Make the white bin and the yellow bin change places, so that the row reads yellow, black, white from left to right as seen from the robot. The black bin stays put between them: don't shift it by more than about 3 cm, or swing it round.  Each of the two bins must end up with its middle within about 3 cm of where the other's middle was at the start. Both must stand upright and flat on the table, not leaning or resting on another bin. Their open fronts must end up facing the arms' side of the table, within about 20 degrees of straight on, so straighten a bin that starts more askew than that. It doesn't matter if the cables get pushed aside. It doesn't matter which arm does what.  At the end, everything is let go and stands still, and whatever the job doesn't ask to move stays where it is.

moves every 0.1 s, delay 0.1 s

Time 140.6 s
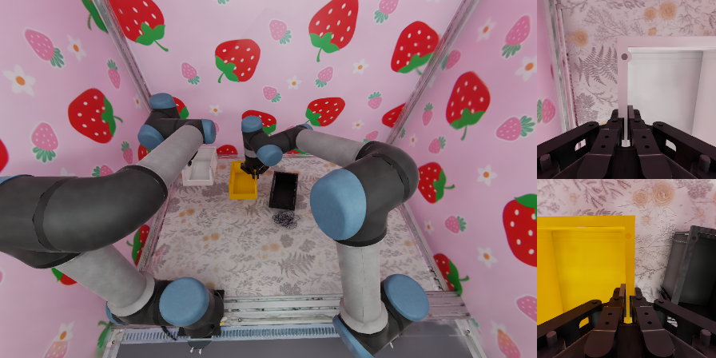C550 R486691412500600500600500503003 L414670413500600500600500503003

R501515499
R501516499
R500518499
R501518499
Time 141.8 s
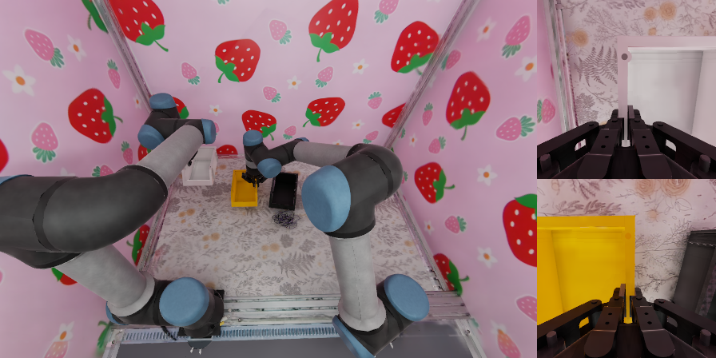C550 R486707412500600500600500503003 L414670413500600500600500503003

R501503499499500500523
R501501499499500500523
R501496499500500500523
R501494500500500500510
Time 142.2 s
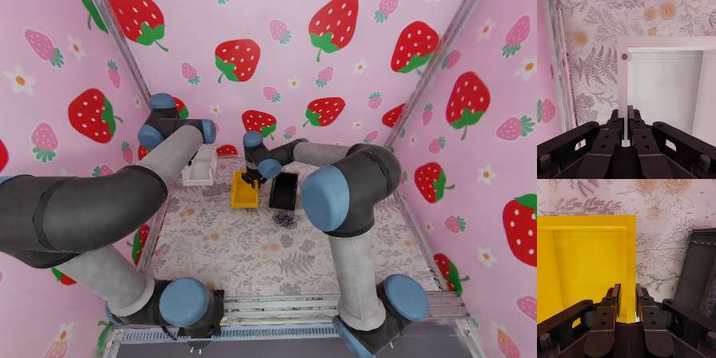C550 R486707412500600499600500503021 L414670413500600500600500503003

R501477500
R501462500
R507453501501500500540
R514456502501500500540
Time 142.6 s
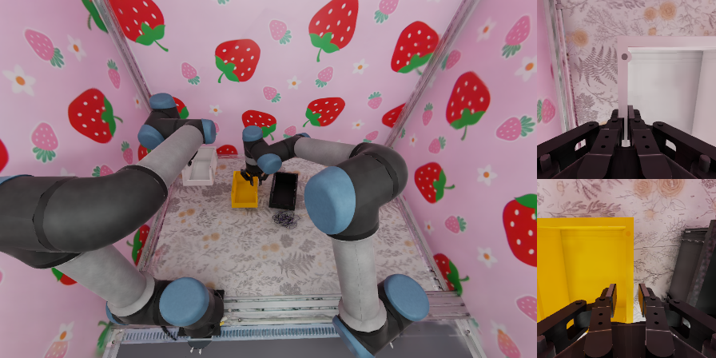C550 R487699412500600499600500503027 L414670413500600500600500503003

R513472502501500500540
R506486502501500501530
R501497501501500501518
R501497501500500500506
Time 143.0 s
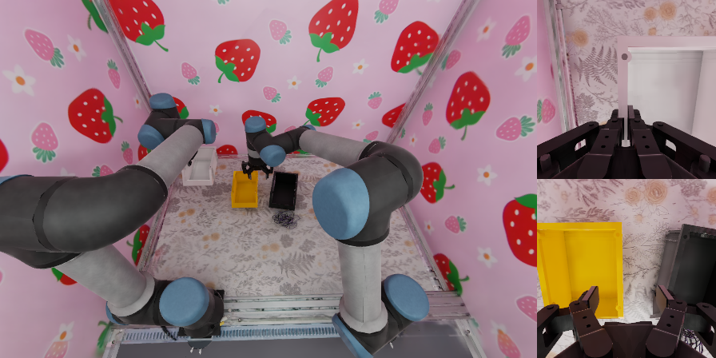C550 R490691412500600499600500503067 L414670413500600500600500503003

R502497500
R501497500
hold
hold
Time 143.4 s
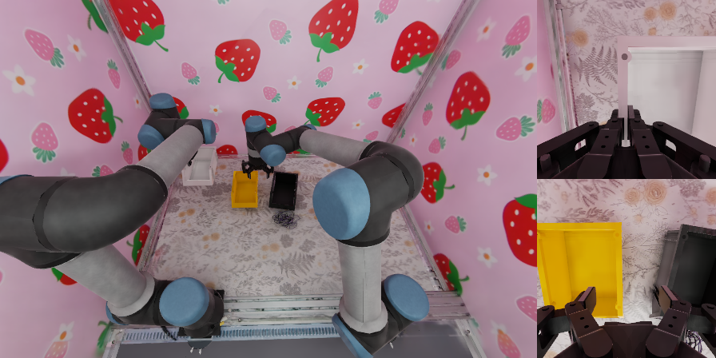C550 R490691412500600499600500503070 L414670413500600500600500503003

hold
R508496503
R528488509500502500500
R558476515500505500500
R588464518500507500500
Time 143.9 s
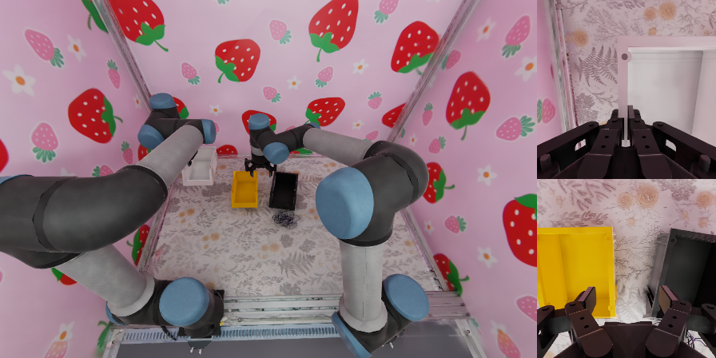C550 R496688414500600499600500501070 L414670413500600500600500503003

R612456514500509500500
R629452505500510500500
R638452491500512500500
R639454475500512500500
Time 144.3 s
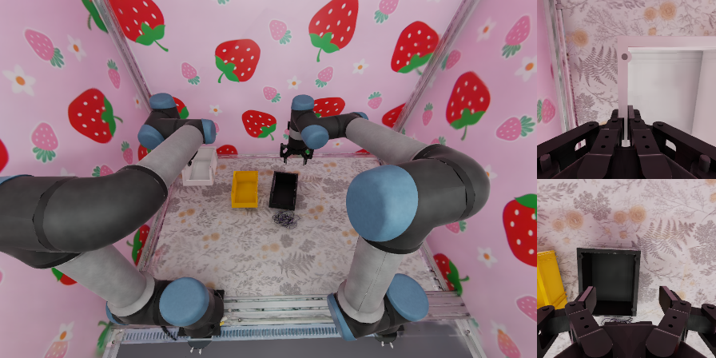C550 R537672419500600500599500490070 L414670413500600500600500503003

R633459459500512500500
R621466446500512500500
R605473438500512500500
R586480435500512500500
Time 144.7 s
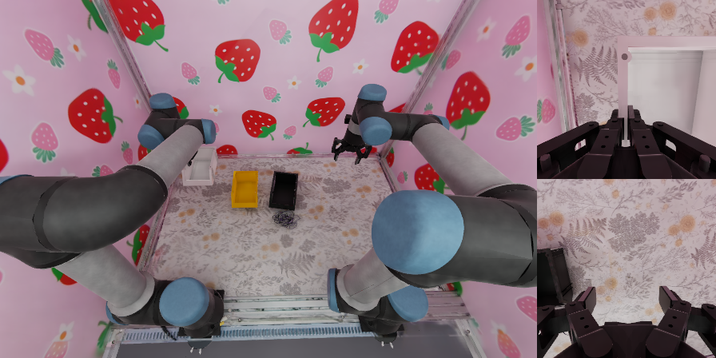C550 R585657405500600500597500474070 L414670413500600500600500503003

R567486438500510500500
R549492446500508500500
R533496458500506500500
R518499473500504500500
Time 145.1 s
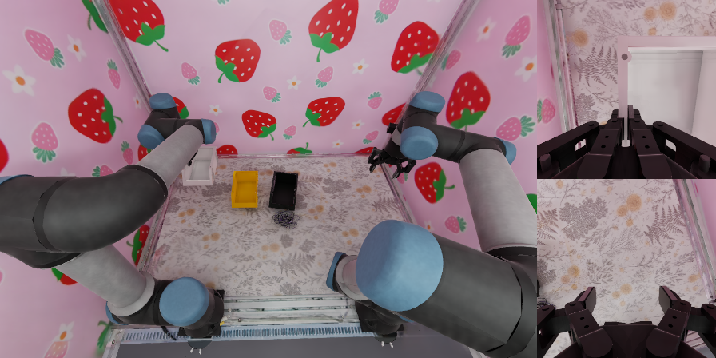C550 R609652384500600500593500463070 L414670413500600500600500503003

R507500488
R501501497
hold
hold
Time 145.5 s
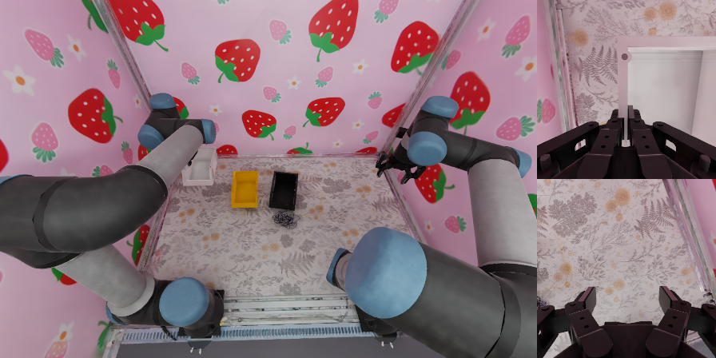C550 R612652380500600501592500460070 L414670413500600500600500503003

hold
L506501503
L525501513
L553503525
L584505535
L611507537
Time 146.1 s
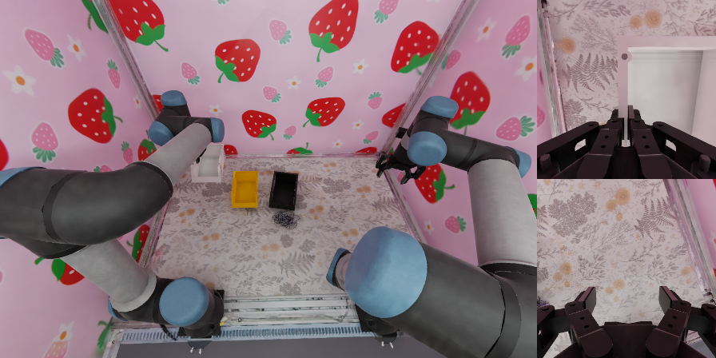C550 R612652380500600500592500460070 L426670419500600500600500503003

L635509534
L653512523
L602510510
L608512499
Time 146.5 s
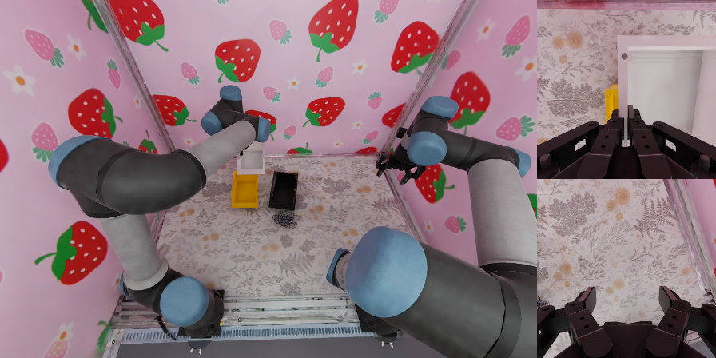C550 R612652380500600500592500460070 L474672431500600501600500503003

L626514487
L610513487
L605513476
L612515465
